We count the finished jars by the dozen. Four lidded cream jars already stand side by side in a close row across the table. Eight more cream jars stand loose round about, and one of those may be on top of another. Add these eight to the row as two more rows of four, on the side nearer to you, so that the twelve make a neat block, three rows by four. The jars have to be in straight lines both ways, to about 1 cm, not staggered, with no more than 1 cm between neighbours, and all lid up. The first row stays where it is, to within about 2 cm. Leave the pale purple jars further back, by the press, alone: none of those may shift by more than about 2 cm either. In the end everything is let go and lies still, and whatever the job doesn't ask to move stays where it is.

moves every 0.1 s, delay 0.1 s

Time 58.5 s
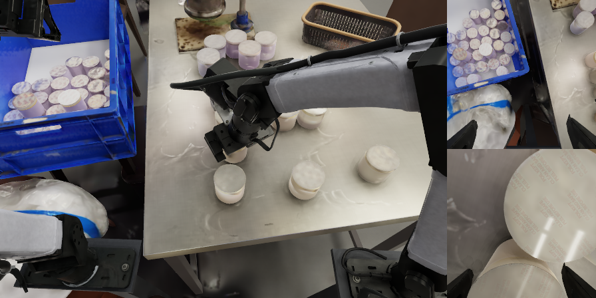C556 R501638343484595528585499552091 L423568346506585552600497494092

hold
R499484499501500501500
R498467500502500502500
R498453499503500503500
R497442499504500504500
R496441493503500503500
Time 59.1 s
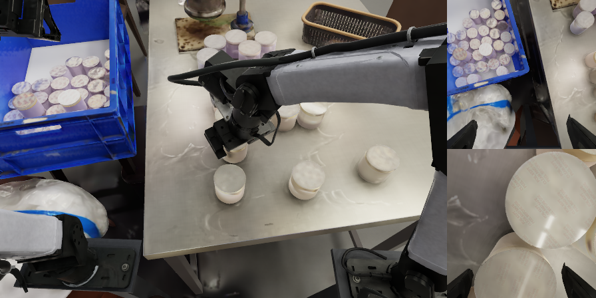C556 R502632342486595526586499552091 L423568346506585552600497494092

R495446489502500502500
R496464491
R495477494503499502500
R497485495503499502500
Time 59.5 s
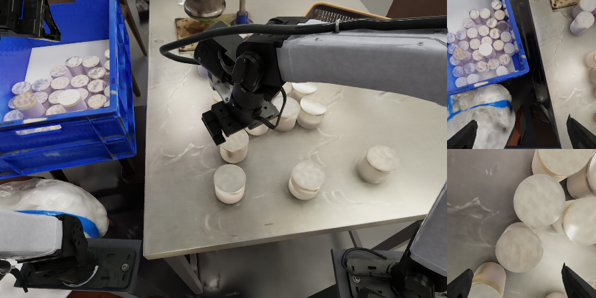C556 R502620341486596526586499551091 L423568346506585552600497494092

R498486496503499501500
R498486496503499501500
R498486496503499501500
R499487498503499502500
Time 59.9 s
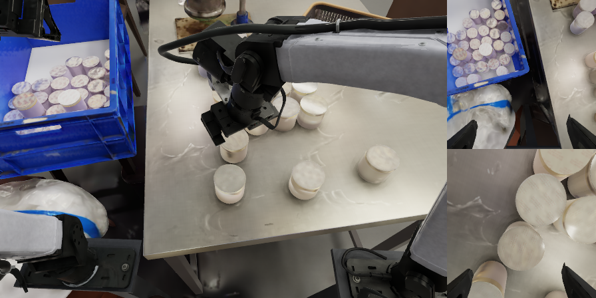C556 R502620340486596526586499551091 L423568346506585552600497494092

R500490500
R500495500
hold
hold
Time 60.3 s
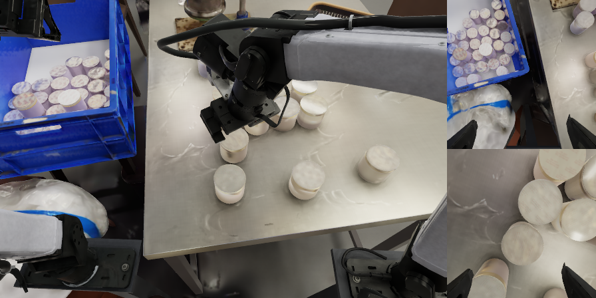C556 R501616340484595528586499552091 L423568346506585552600497494092

hold
R499504493499497499500
R496508476499489499500
R495515455499478499500
R500523438499470499500
R505528436498468498500
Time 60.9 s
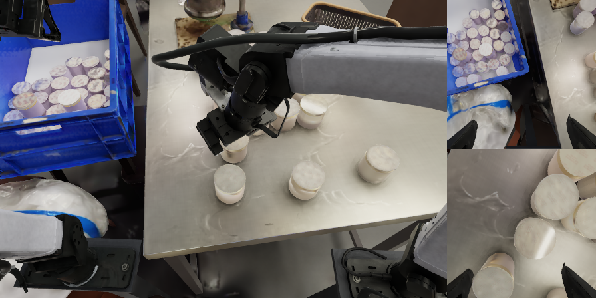C556 R499617332479594528579499561091 L423568346506585552600497494092

R507525450497474497500
R506519470497483497500
R505514485497490498500
R505512491497494498500
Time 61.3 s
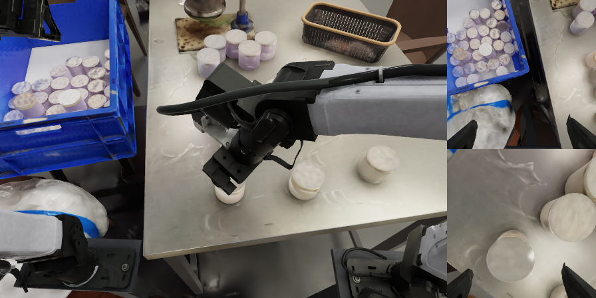C556 R500621319474594524563498577091 L423568346506585552600497494092

R505512491496496499500
R505512492496497499500
R505511492496497499500
R504509494497498499500
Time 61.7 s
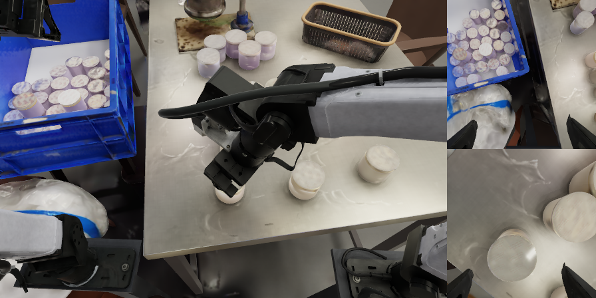C556 R500622318474594522561498579091 L423568346506585552600497494092

R502505497
R501503499
hold
hold
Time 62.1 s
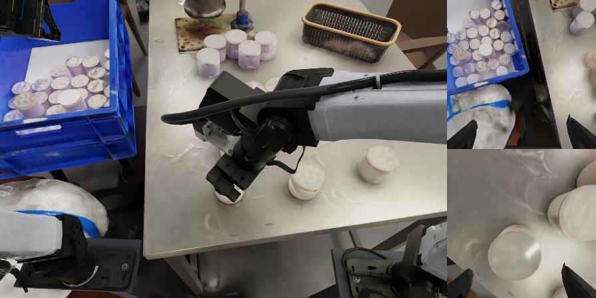C556 R501624317474595520560499580091 L423568346506585552600497494092

hold
R500515500500500499500
R499530500499500498500
R501530498498500496500
R501537498498500495500
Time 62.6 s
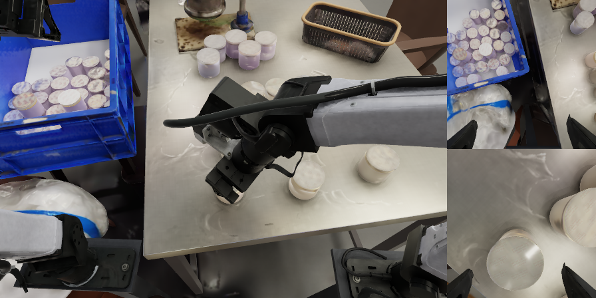C556 R500627317472594521560500580091 L423568346506585552600497494092

R499541498498500496500
R501536497498500496494
R504528496498500495494
R502516497499500497488
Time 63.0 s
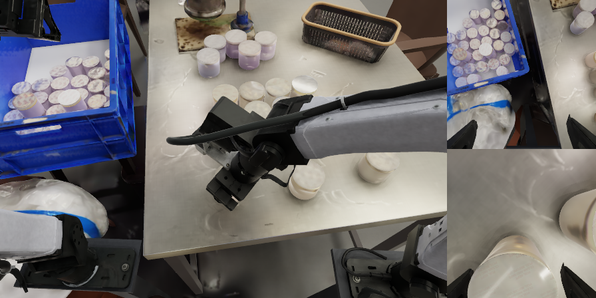C556 R499636317473594520560500580087 L423568346506585552600497494092

R501511498499500497488
R501508497499500497488
R500506498499500498488
R500506498500500498488
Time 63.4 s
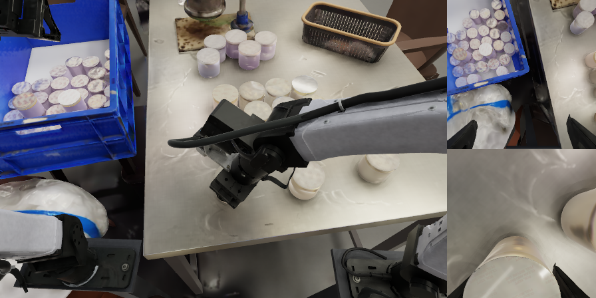C556 R499637317473594520560500580069 L423568346506585552600497494092

R501506498499500498488
R496486501501501500488
R491466504502501502494
R489452505503501503494
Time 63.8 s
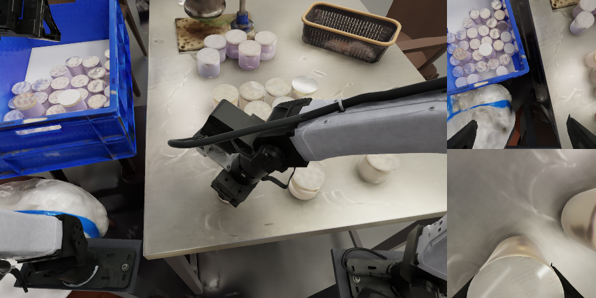C556 R500637317475595519560500580064 L423568346506585552600497494092

R484441508504500506494
R485447507504500505504
R489460505502500502500
R491475504
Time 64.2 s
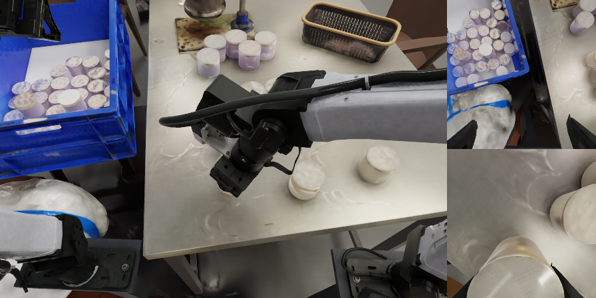C556 R500625317476595518560499580064 L423568346506585552600497494092

R491482504502501502500
R490487504502501503500
R491488504502501502500
R491488504503500503500
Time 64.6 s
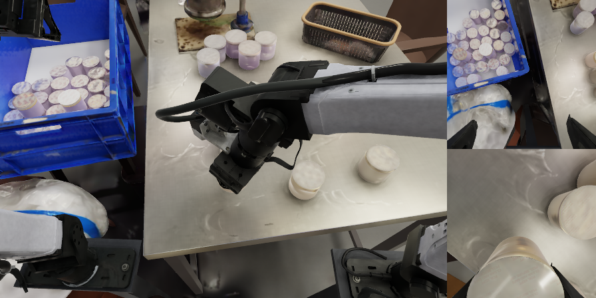C556 R501622317477596518559499580064 L423568346506585552600497494092

R490488504503500503500
R492490504502500502500
R494493503
R498498502
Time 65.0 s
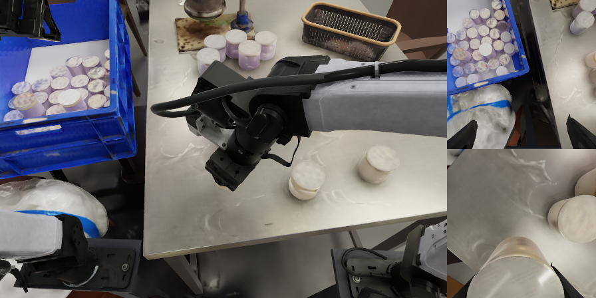C556 R498619317474595519559500581064 L423568346506585552600497494092

R501502500
R501503500
R501502500
R501502500
R500502500
hold
R500502501
hold
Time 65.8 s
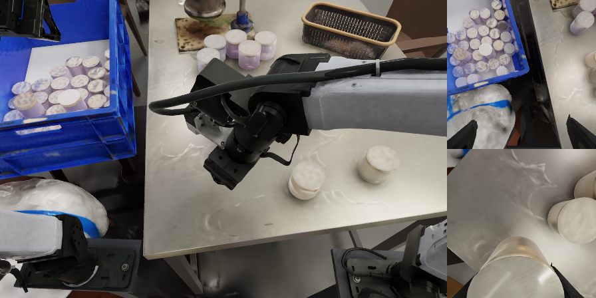C556 R498619317474595519559500581064 L423568346506585552600497494092

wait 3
R509500509
R518500517
R525500523
R530500525
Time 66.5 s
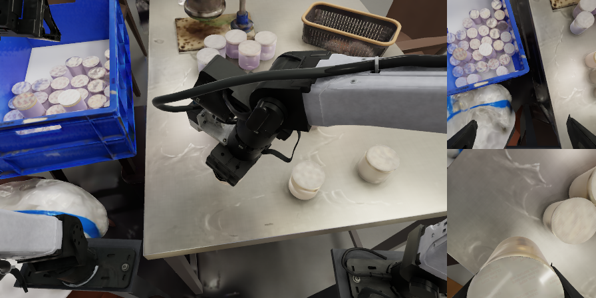C556 R500619321475595520561499580064 L423568346506585552600497494092

R531500521
R531501518499496501500
R532500516498496501500
R532500516498495501500
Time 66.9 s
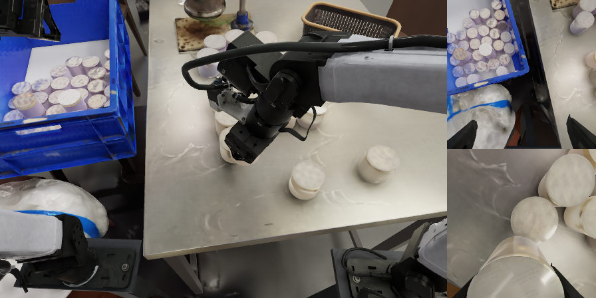C556 R508619331477595522563498578064 L423568346506585552600497494092

R531500515498495501500
R530500515498495501500
R527513510497495501500
R524525507495495500500
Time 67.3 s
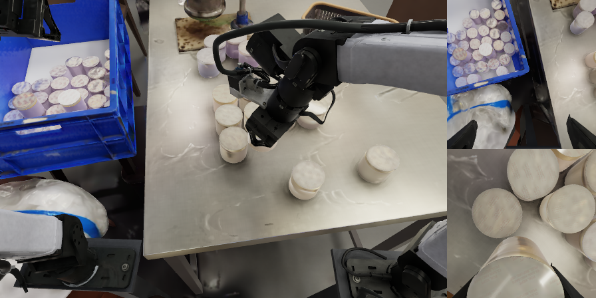C556 R518619339478595521563498578064 L423568346506585552600497494092

R517528500495494500500
R511538494493495499500
R505543492494496499500
R502547492494497499500
